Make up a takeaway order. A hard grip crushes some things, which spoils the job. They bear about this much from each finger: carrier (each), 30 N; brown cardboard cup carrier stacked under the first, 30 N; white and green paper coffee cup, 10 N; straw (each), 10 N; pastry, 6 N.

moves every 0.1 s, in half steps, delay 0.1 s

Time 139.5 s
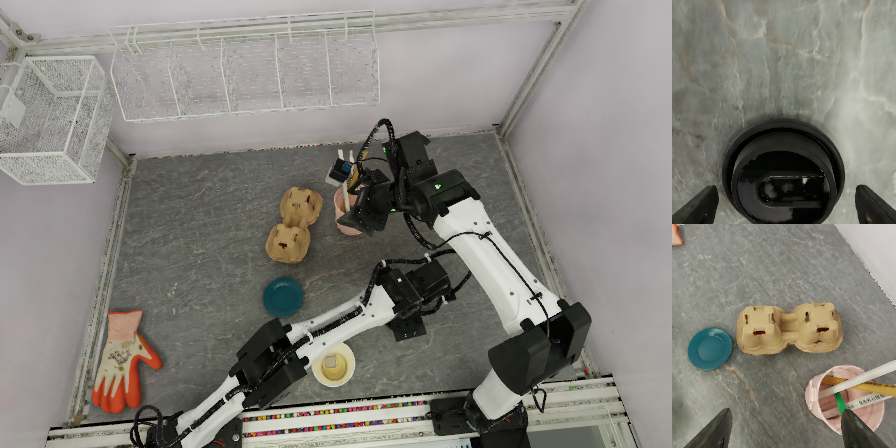C565 R502665336433570525532497595070 L538721292522597505523500403086

L488518501
L488518501
L486518501500498504495
L488518501500498504495
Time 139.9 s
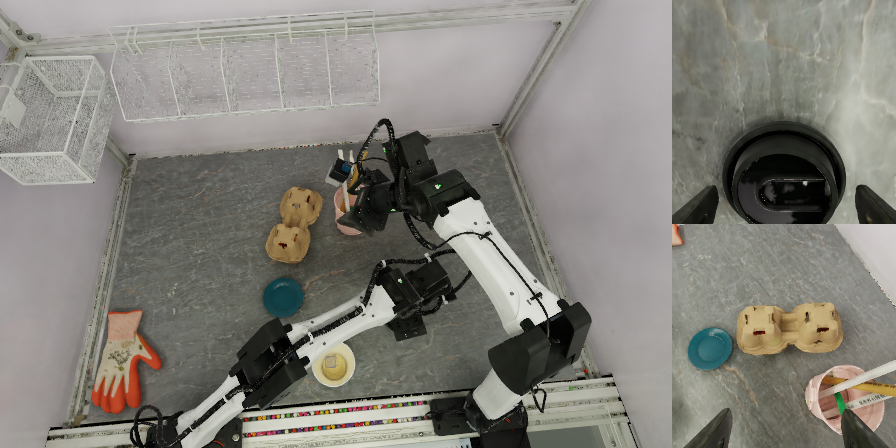C565 R502665336433570525532497595070 L538721292522597505523500403085

L488514501500498504494
L496500504500498502494
L498498504502498500494
L498498502502500500494
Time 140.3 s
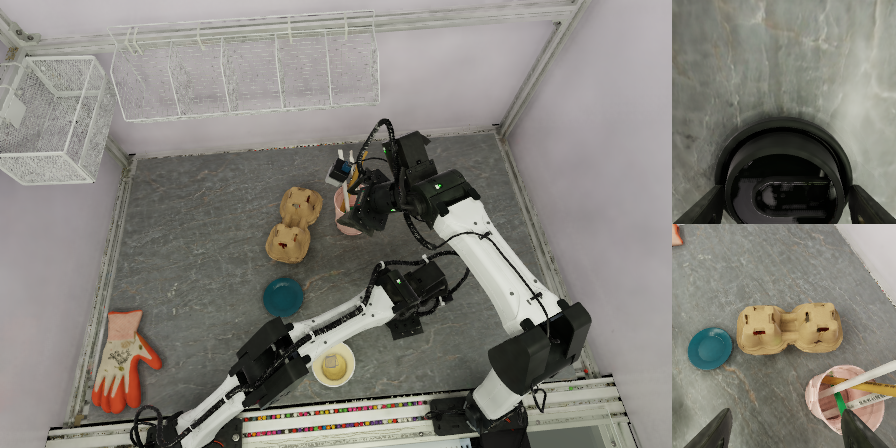C565 R502665336433570525532497595070 L537723292521598504524499403077

L498498502502500500494
L498498500500500500494
L500496500500500500494
L500496500500500500495
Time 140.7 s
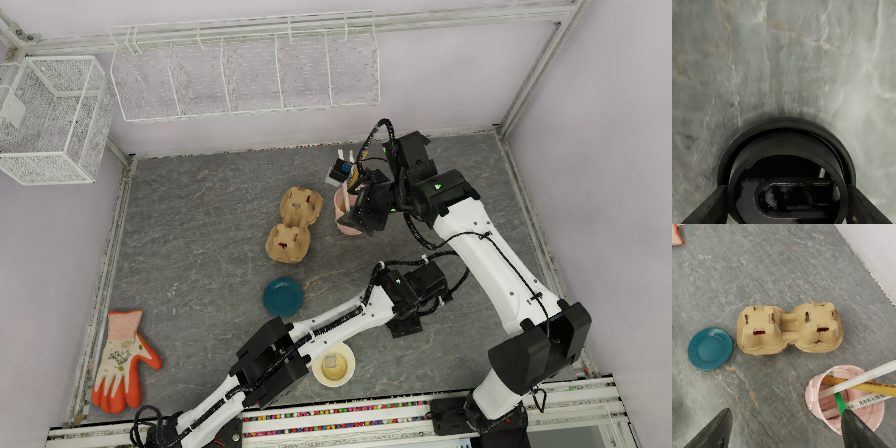C565 R502665336433570525532497595070 L537723292521598504524499403071

L500496500500500500495
L498476500500500500507
L498456500
L491434489
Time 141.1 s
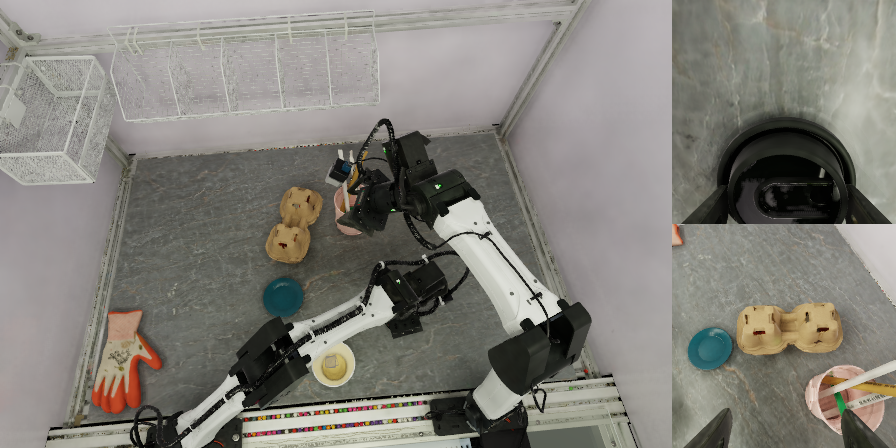C565 R502665336433570525532497595070 L537723292520598504524499403071

L485416481
R504504502502506502495 L466408469
R508510503502510502495 L457392461502502498500
R512512503504514502494 L453386458502502496500
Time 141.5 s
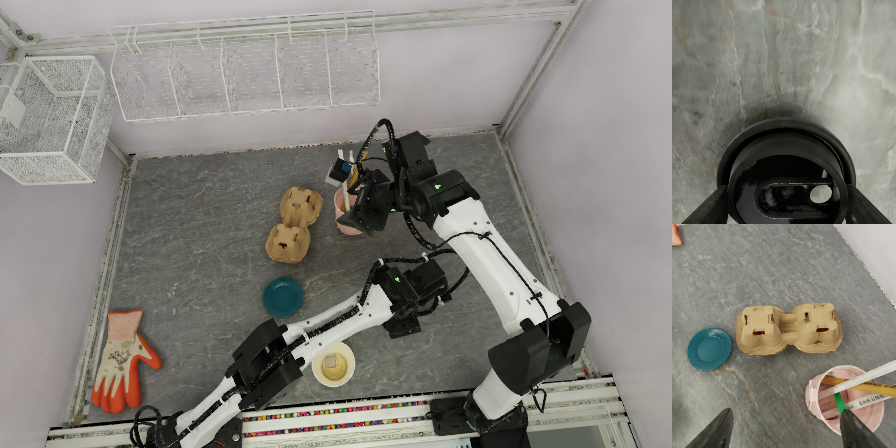C565 R502666336433570525532497595067 L533717290518598503525498403071

R514504503508520507494 L453388458502504494500
R512492503513526513494 L451400456
R512488505515528517494 L447410454
R511486509516534523494 L447414452
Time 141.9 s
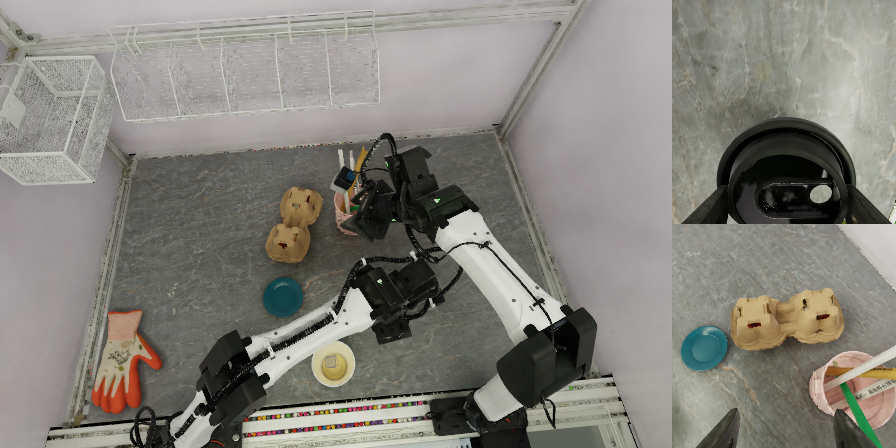C565 R504672335434569530540499592059 L526703285520598504525499403071

R511486515518538527494 L448412448
R507484517516532525494 L459428457
R505480516518534529494 L456436451
R505478516522538532494 L446448446
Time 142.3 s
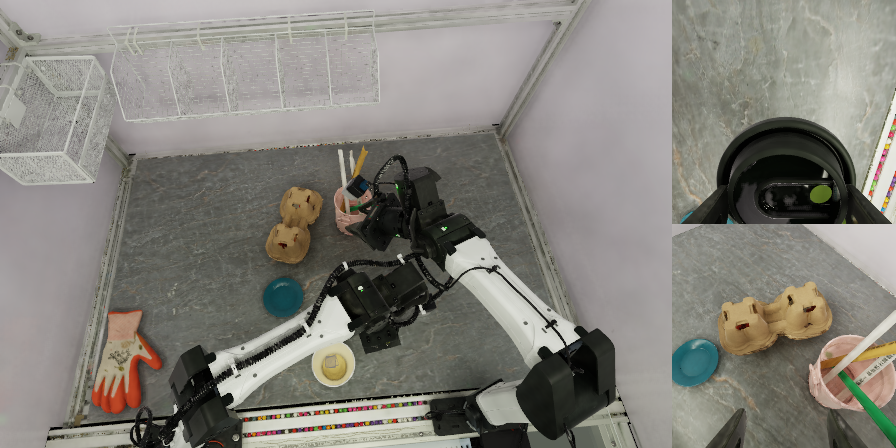C565 R507675334434563542554500584051 L519693280520598504524499403071

R509488509521542536494 L433458435
R511486511521546538494 L431458433
R515480517523548540494 L437464437
R519476519525550540494 L444472444
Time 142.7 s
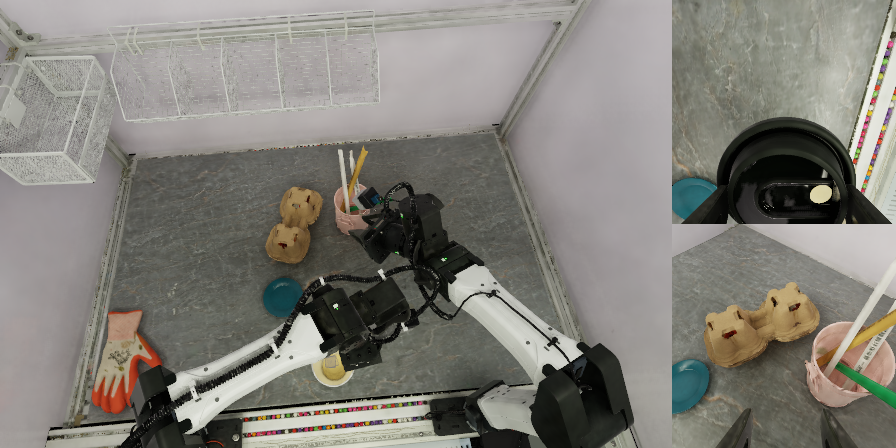C565 R509681332437554556568505573042 L509689271518598503524498403071

R520472522527552540494 L453484452
R522470522529552542495 L461492457502502494500
R524468524529552544500 L469502464502502494500
R528466524529552544500 L474508468505502492500
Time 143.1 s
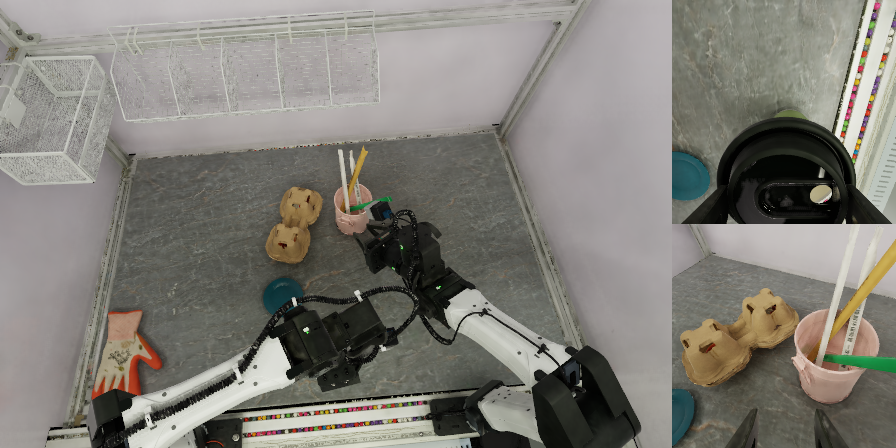C565 R512686332445543571582511557035 L499689263518598502523498403071

R530464530529552546500 L490502479505502492500
R530470532527552544500 L501494488505502492500
R533478537523552544500 L510484497505500490500
R535478537523552544500 L508486497505500492500
